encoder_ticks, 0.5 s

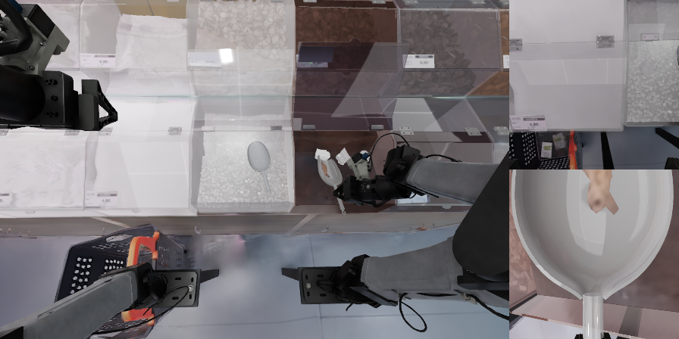R joints -28 97 40 -32 -25 -19, 243 -279 87, 21 37 -90, -11 -91 -40, 12. L joints 12 77 98 -83 6 12, 277 271 415, 48 0 -88, -2 -100 -2, 92. Camera 51 -3 671, 43 -2 -90, -2 -100 2
1730,3149,2502,1679,1762,1828,12,2185,2921,3167,1100,2113,2186,92

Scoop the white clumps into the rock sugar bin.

1774,3230,2540,1721,1779,1874,0,2185,2921,3167,1100,2113,2186,92
